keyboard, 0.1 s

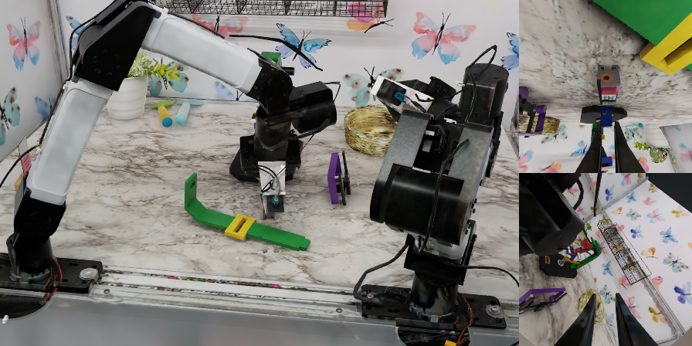R 212 371 947, -59 -5 80, 45 -85 27, 25. L 14 553 990, -4 87 50, -100 0 -9, 13. Camera 617, 0 48 88, 100 0 0

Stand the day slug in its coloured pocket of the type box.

R> x1 L> x13
